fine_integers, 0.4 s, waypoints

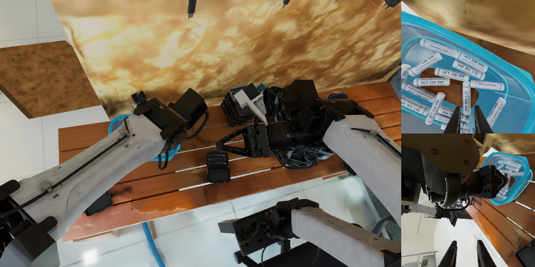R 206 -195 174, 21 91 -36, 31 -41 -86, 26. L 308 -72 37, 34 6 -94, 21 -98 1, 18. Camera 89 -30 615, 32 -26 -91, -32 -93 16
20573,-19451,17423,-19573,-1756,-4195,2566,30844,-7220,3656,-30528,-3236,-5475,1799

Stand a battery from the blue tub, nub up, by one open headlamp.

20574,-19451,17422,-19573,-1756,-4196,2496,30841,-6870,2661,-30505,-3316,-5439,1792
